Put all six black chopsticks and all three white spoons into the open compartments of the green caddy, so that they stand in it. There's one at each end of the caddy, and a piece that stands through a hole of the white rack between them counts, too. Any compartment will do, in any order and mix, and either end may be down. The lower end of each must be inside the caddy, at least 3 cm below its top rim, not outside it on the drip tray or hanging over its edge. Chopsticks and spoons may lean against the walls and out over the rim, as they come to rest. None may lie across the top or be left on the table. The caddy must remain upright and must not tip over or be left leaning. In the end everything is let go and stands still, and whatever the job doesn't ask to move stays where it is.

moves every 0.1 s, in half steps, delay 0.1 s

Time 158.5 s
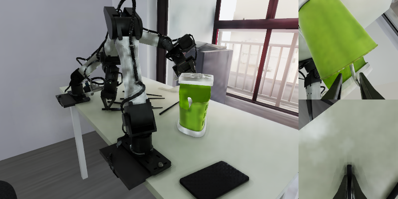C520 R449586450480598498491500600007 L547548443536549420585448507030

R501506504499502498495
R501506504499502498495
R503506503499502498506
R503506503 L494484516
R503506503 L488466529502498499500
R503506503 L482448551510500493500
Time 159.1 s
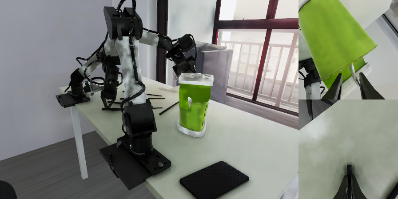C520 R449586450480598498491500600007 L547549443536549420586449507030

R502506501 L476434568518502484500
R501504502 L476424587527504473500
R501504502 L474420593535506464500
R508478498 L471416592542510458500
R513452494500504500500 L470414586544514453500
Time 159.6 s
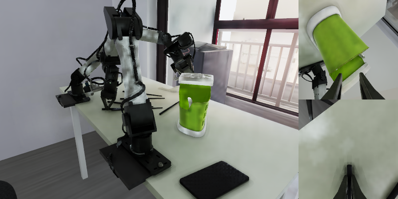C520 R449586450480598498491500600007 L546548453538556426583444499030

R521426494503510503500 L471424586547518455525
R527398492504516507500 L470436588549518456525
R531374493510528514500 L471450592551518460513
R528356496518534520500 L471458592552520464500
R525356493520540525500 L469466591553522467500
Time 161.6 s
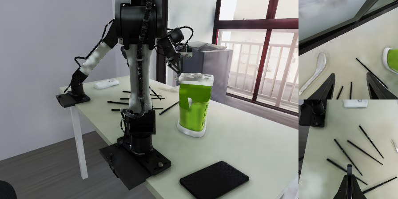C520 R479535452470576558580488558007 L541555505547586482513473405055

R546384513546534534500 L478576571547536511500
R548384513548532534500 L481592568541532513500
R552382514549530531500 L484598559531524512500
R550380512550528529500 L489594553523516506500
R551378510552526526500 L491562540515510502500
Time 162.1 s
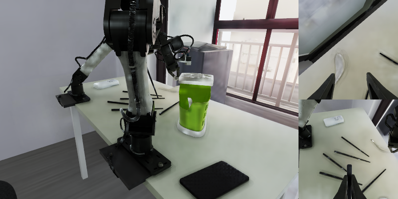C520 R492524456478561576594494533007 L539568514540591493496495400055

R552380507551524524500 L495534531511506501500
R556380504552522522500 L499508525508504498500
R556380504554520519500 L498502521
R554380500555516517500 L493504519
R554378498557514514500 L491504519
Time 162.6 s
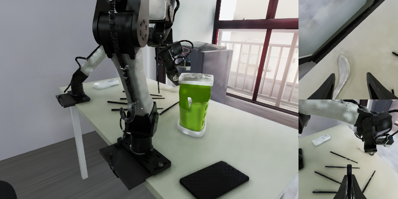C520 R507514460489545589599504510007 L539574516541591496492499400055

R555376494557514510500 L491504517
R554378492556512506500 L491506511
R555382490554510505500 L493504504
R557386487553510503500 L495502497
R559394487551508502500 L497498497
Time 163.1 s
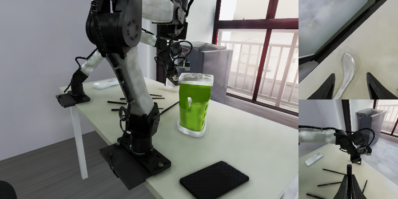C520 R524503461502525597599512495007 L538575518540592497492500400055

R558402485548506498500 L499498496
R559406480545506497500 L499498496
R557408475546504493500 L501494498
R555410467543502491500 L499496498
R554414463543502489500 L501496498
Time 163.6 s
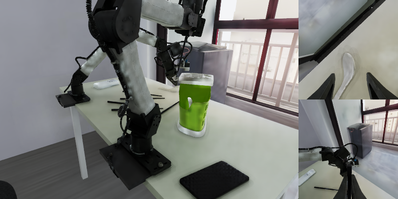C520 R541496459513507599597519486007 L538575518539592497492500400055

R549420456538500487500 L499496498
R544426451535498485500 L499496498
R515432460528494483500 L499496498
R506440458524492482500 L499496498
R500446458520492484500 L499496498
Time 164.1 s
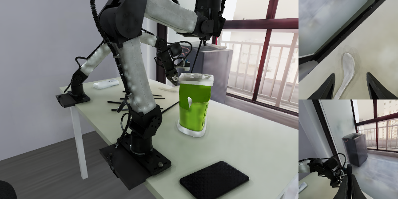C520 R557492453520494598596523481007 L538575518539592497492500400055

R507452452518494484500 L499496498
R495458464514494485500 L501496498
R486462469512490484500 L501494498
R481464470510490484500 L501494498
R484466469510492484500 L500494500
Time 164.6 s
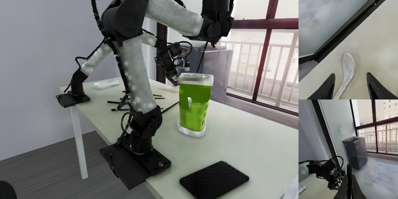C520 R563491448521489597596523482007 L538575518539592497492500400055

R485470471510494484500 L500494500
R482470474508492485500 L500494500
R482470474508494485500 L500496500
R482468474508494485500 L500496500
R482468476508494485500 L500494500
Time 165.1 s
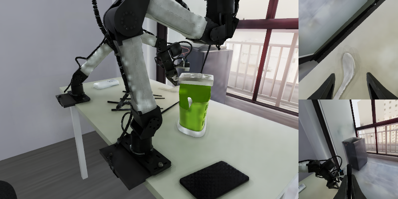C520 R565492444520488597596522483007 L538575518539592497492500400055

R480468481507494488500 L500496500
R476468484507494488500 L500496500
R473468487507494488500 L500496500
R474468489506496486500 L501496498
R476468489506496486500 L499496498
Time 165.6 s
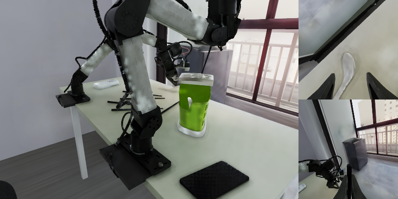C520 R566492443520487597596523484007 L538575518539592497492500400055

R476468489506496486500 L500496500
R478470488505496488500 L500496500
R480472489505498490500 L500496500
R483476491504498493500 L500496500
R486480494503500495500 L500496500
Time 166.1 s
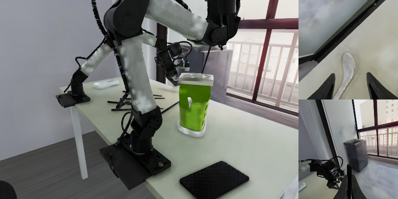C520 R564490442517485597597519486007 L538575518539592497492500400055

R493490498 L500496500
L500496500
R504504501
R505506503
R505506503
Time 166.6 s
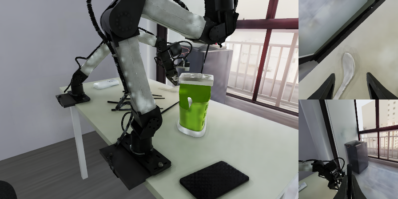C520 R562487441516483597598516487007 L538575518540592497492500400055

R505506503
R505506503
R505506503
R504504501
R504504501
R504502501
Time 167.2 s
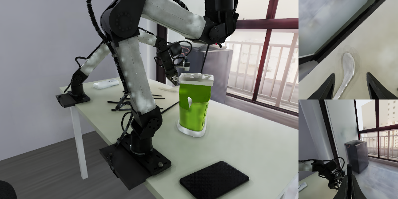C520 R562488442516484597598517487007 L538575518540592497492500400055

hold
hold
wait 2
R501506502 L492496502499504498495
R501514502 L483492507496508495495
R497530503 L478486511496518487492
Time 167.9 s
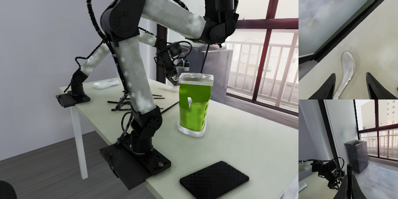C520 R562488441517484597597518486007 L536575518538592497492500400052

R494546502 L481480520494528479492
R490558501 L483478528493536469492
R488558502502500493500 L486480529493542464493
R486558502503498491500 L484488524492548461495
R485556505505498488500 L487488519492552459500
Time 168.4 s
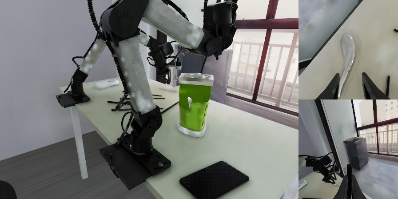C520 R562500441519487597596522485007 L527575522544589485477495403038

R483556507505498488500 L489494514492552459500
R481556508505498488500 L491496511492552459500
R483548505506498486500 L490512507493544464500
R485538505506498486500 L491524505495536470500
R486522502506498486500 L496524501497526476500
